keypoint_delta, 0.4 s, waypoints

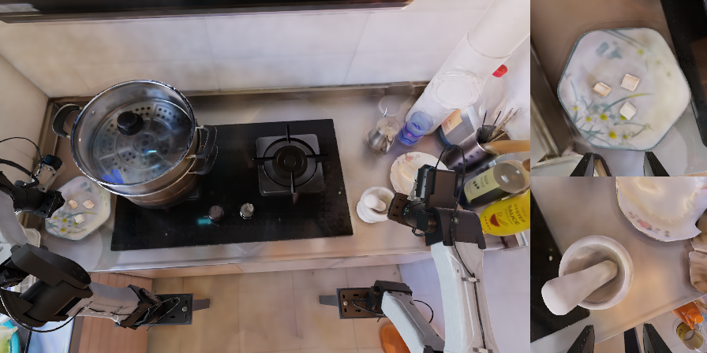R 356 733 208, 15 91 38, 94 -1 -35, 37. L -562 761 237, -8 96 26, 95 16 -28, 37. Camera 924, 0 93 37, 100 0 0

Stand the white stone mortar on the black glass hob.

R503565493520495508504497497 L475527528498504473514507489
